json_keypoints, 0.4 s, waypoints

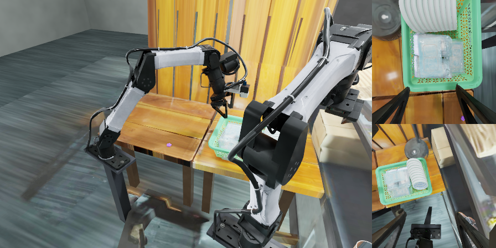R 270 -352 311, 50 0 -87, -1 -100 0, 92. L 379 -26 151, 5 -43 -90, -97 -22 5, 84. Camera -360 -354 641, 66 48 -58, 59 -81 0
{"right": {"points": [210.5, -351.7, 415.5, 270.8, -296.0, 311.6, 269.8, -407.8, 311.3]}, "left": {"points": [372.0, 25.4, 258.7, 328.1, -37.8, 153.1, 428.9, -15.0, 148.2]}}

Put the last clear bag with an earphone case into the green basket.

{"right": {"points": [210.4, -351.6, 415.6, 270.7, -295.9, 311.8, 269.8, -407.7, 311.4]}, "left": {"points": [370.6, 37.0, 285.8, 332.6, -31.6, 181.1, 433.7, -6.9, 179.9]}}
